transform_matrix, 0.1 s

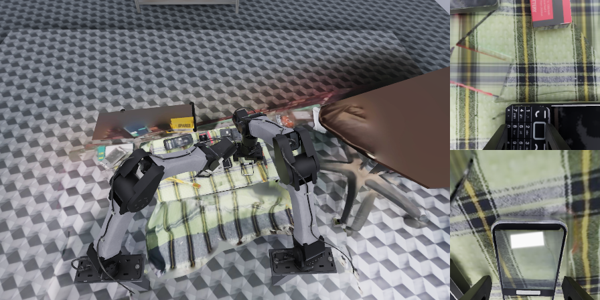R 389 -158 14, 1 1 -100, 2 -100 -1, 70. L 366 -1 26, 47 9 -88, 21 -98 1, 39. Camera -160 -34 930, 55 -4 -83, -4 -100 2
right matrix: 1.000 0.017 0.005 0.389 0.017 -1.000 0.007 -0.158 0.006 -0.007 -1.000 0.014; gripper: 0.070
left matrix: 0.858 0.206 0.470 0.366 0.185 -0.978 0.092 -0.001 0.479 0.008 -0.878 0.026; gripper: 0.039

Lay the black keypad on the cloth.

right matrix: 0.993 0.030 0.113 0.399 0.025 -0.998 0.050 -0.155 0.115 -0.047 -0.992 0.061
left matrix: 0.858 0.074 0.508 0.376 0.094 -0.995 -0.013 -0.004 0.505 0.059 -0.861 0.063; gripper: 0.037
